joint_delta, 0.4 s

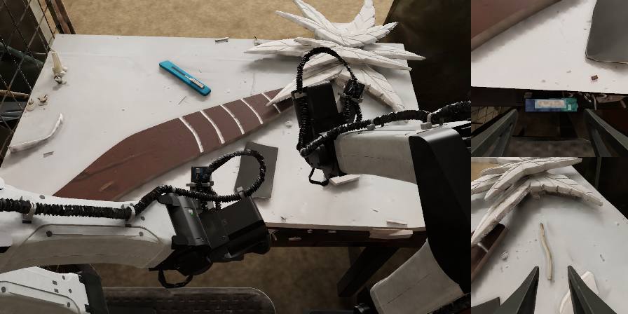R joints 19 90 38 -3 31 36, 349 -189 47, 63 -32 -71, -45 -89 1, 41. L joints -66 76 31 -33 -27 -64, 159 55 19, 49 2 -87, 3 -100 0, 94. Camera -117 4 692, 54 0 -84, 2 -100 2

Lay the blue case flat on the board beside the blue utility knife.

R500500500500499500501 L497522475547498496499
